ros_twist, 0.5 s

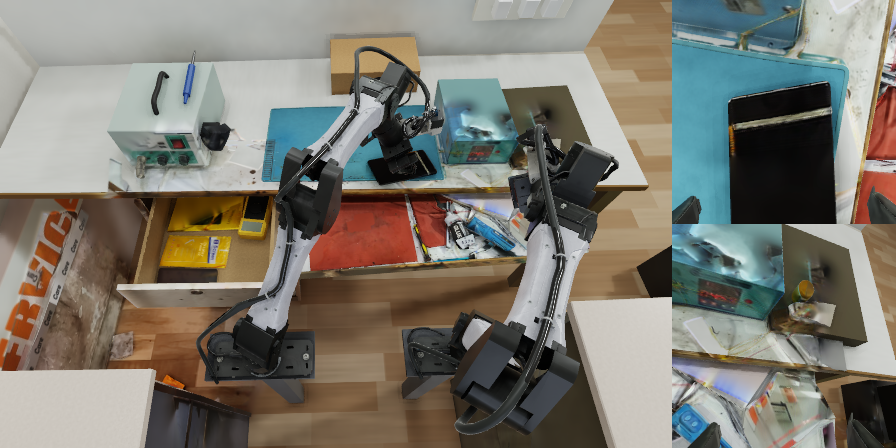R 288 -347 225, 76 -27 -59, -1 -92 40, 68. L 443 -119 108, 8 -46 -89, -98 -17 1, 91. Camera -162 43 871, 48 1 -87, -2 -100 -2

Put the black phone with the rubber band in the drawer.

right_twist: {linear: {x: 0.000, y: 0.000, z: 0.000}, angular: {x: 0.00, y: 0.00, z: 0.00}}
right_gripper: {position: 0.068}
left_twist: {linear: {x: 0.001, y: -0.003, z: -0.030}, angular: {x: 0.06, y: 0.02, z: 0.00}}
left_gripper: {position: 0.091}
